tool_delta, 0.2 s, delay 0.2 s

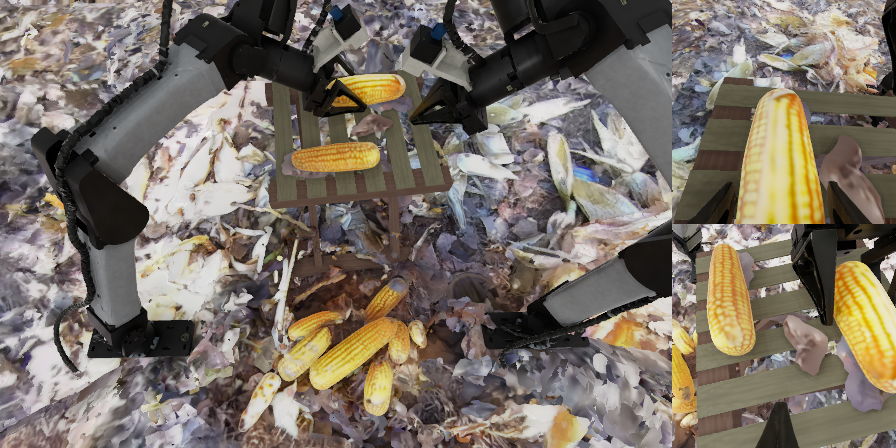R 118 406 364, -71 70 6, 11 2 99, 0. L 29 440 450, 87 49 5, 11 -11 -99, 63. Camera 745, -1 91 42, 100 1 0

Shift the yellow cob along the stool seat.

R486504499498496501500 L505500499502501502438
